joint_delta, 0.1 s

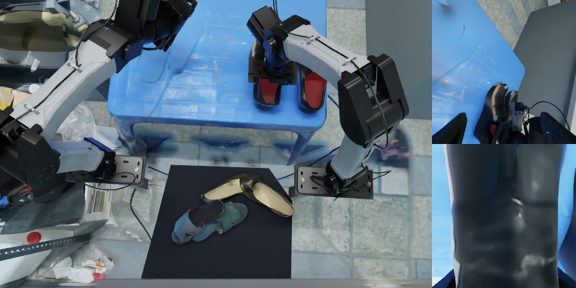R joints 35 106 72 -56 -1 35, 267 -120 541, -1 1 -100, 0 -100 -1, 78. L joints -28 77 62 -25 5 -74, 343 107 713, 62 -44 -65, 40 -53 75, 83. Camera -104 4 1455, 20 1 -98, 6 -100 0

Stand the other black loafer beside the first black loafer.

R500500500500501500460 L500500500500500500501
